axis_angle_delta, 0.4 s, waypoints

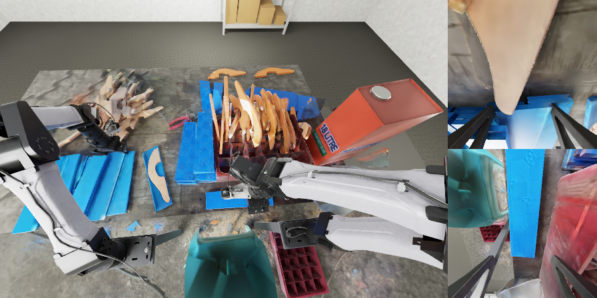R 140 -127 124, 0 0 -100, 100 2 0, 91. L 399 468 29, -9 2 -100, -6 -100 -2, 91. Camera 66 5 690, 43 -7 -90, -9 -100 4

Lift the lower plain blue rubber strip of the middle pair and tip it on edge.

right position: 0.0 0.0 0.0; rotation: -0.65 0.76 -0.04 0.1; gripper: 9.2
left position: -0.5 -0.2 0.4; rotation: -0.38 0.93 0.03 1.1; gripper: 5.6
